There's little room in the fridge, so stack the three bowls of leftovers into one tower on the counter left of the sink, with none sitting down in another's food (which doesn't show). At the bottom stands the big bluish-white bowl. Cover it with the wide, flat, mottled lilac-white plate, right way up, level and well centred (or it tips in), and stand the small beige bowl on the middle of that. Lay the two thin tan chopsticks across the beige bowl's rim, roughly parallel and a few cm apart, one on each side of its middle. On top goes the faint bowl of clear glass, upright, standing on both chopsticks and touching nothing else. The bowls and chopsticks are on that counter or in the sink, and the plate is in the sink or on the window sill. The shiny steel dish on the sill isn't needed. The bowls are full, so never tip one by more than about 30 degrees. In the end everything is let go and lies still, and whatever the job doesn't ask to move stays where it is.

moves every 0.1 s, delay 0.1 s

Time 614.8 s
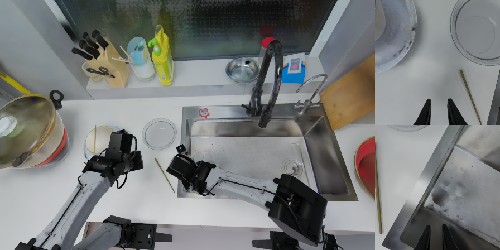C560 R484702312485590542590495543017 L429689321493591542598499519023

R530463501505498508500 L525525489497487501500
R531464500505498508500 L525526488496487501500
R532466498505498507500 L525527488495486501500
R532466498505498507500 L524527489494485500500
R530468497505498507500 L520527490492484500500
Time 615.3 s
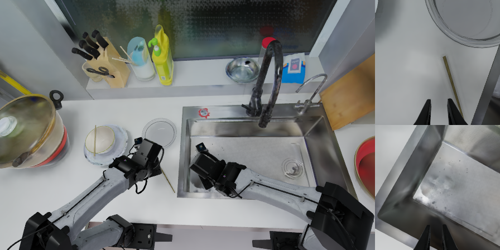C560 R501697310483589542590497543017 L443699316491593534597499526023

R526471498505498506500 L516524492492484499500
R521474498505498506500 L514519495493485499500
R510478500504498505500 L511509499496489498500
R508479499504498504500 L507503500498492499500
R507480500504498504500 L503500500499495500500
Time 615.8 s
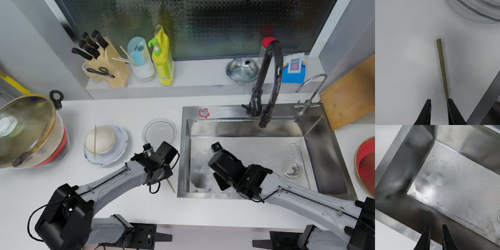C560 R512693309481588543590498543017 L449708313489596524592501539023

R510480499503498504500 L501500499499497501500
R510479500503499504500 L500501499498498501500
R508479500504499504500 L499501499498498502500
R507481499504499504500 L499502498498498502500
R507482499503499504500 L499501499498498502500
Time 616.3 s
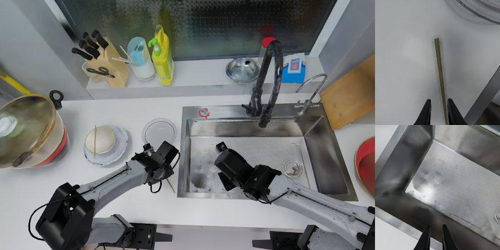C560 R516691308481588543590498544017 L450709313490597524591499542023

R507482501503499504500 L499501498
R504482502503499504500 L499500498
R501483501504499504500 L498501498
R499483501504499504500 L498500498
R498483501504499504500 L498500498
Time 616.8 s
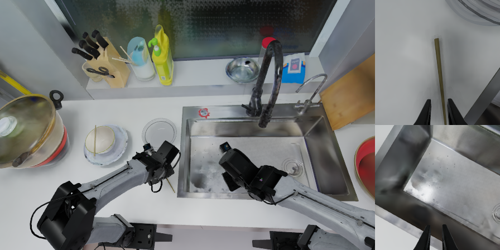C560 R519691307481588542590499544017 L450709313489597523590499543023

R497483502504499504500 L498500498
R497483502504499504500 L498500498
R497485502504499504500 L498501498
R498490502502499503500 L498500499
R498495502
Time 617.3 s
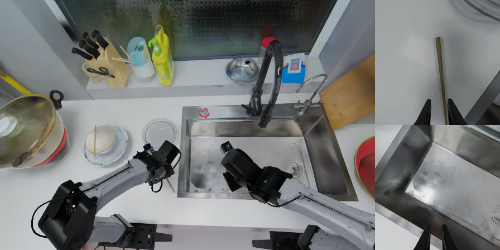C560 R519688307478587545590500544017 L450709313488597522590501543023

R498497502
R499498502
R499498502
R499498502
R499498502
R499498502
R499498502
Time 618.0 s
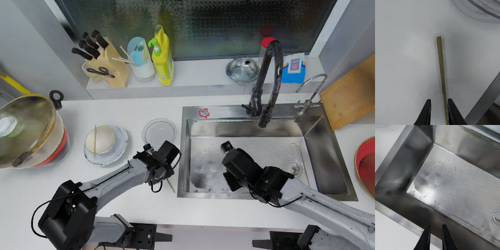C560 R519687308477587544589501545017 L450709313488597522590501543023

hold
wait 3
L501503500500499500500
L502506500500497500500
L503508500500496500500
L504509501500495500500
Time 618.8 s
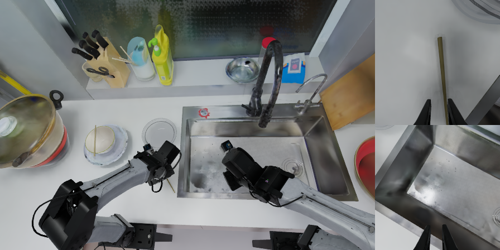C560 R518687308477586545589501545017 L450710313487597521590502544023

L504509501501495499500
L504508502501495499500
L504508502501495499500
L504510500500494499500
L503509500501495499500
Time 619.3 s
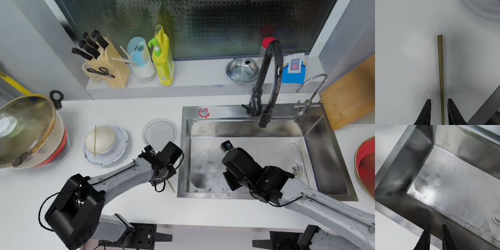C560 R518687308477586545589501545017 L451712313486597521587502549023

L503509500501497499500
L501509500
L499510499
L498512497
L497513496
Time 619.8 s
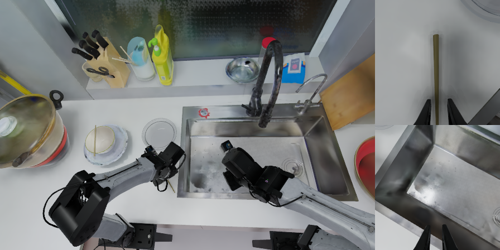C560 R518687308477586545589501545017 L452714314487597522586500552023

L497513496
L497513495
L500500500500500500500
hold
L500499500
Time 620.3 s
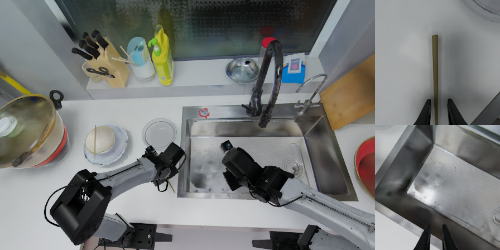C560 R518687308477586545589501545017 L452715315486596523586500552023

hold
L501500500500500500490
L500501499500500500490
L500502499500500500480
L500502499500500500486
hold
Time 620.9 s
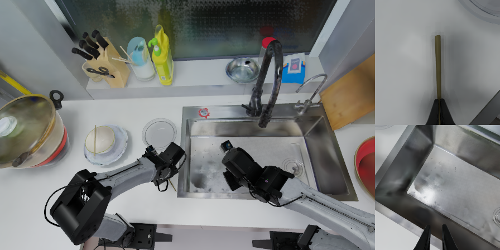C560 R518687308477586545589501545017 L452715315487596523586500552004

hold
hold
L498487499
L497473498
L483453497
L471437497
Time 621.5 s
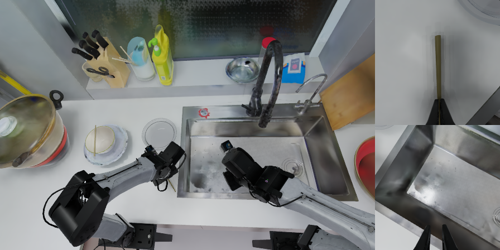C560 R518687308477586545589501545017 L452712315486596523586500552004

L455436500
L445442502496502502497
L449459504494506503497
L458469504493510503497
L467477506494513501497
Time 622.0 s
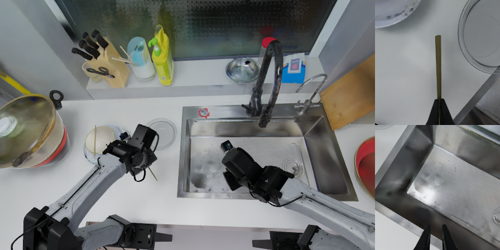C560 R518687308477586545589501545017 L435689320486595526583497556004

L470478511496514500497
L470479516497514499497
L471481519498515499497
L472485522498515498497
L473488524498516498497
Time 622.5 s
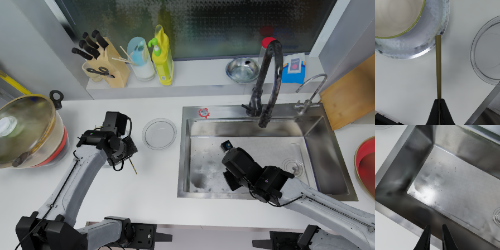C560 R518687308477586545589501545017 L420681325486596524587500549004

L473489526499517498497
L473490528500518498497
L473493529500518498497
L473495530501518497497
L474498530501518497497
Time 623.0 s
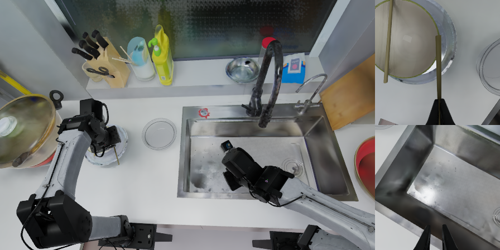C560 R518687308477586545589501545017 L406678335490597523593501537004

L477500527501517497497
L484499523502515497497
L488501519503512498497
L490501516503509498497
L490502516503507498497
